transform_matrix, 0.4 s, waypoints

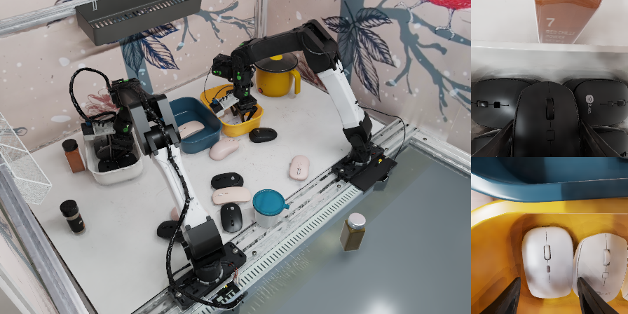R 386 -143 45, 1 5 -100, 98 -19 0, 63. L 523 277 45, 21 44 -87, 94 -34 6, 67. Camera -421 578 859, 55 -48 -68, -66 -75 -1
right matrix: 0.193 0.981 0.006 0.386 0.980 -0.193 0.052 -0.143 0.052 -0.005 -0.999 0.045; gripper: 0.063
left matrix: 0.270 0.939 0.213 0.523 0.831 -0.339 0.442 0.277 0.487 0.057 -0.872 0.045; gripper: 0.067

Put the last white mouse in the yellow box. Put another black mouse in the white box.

right matrix: 0.202 0.979 0.012 0.364 0.978 -0.202 0.057 -0.150 0.058 0.000 -0.998 0.119; gripper: 0.065
left matrix: 0.262 0.934 0.241 0.500 0.840 -0.344 0.420 0.261 0.476 0.093 -0.875 0.116; gripper: 0.063
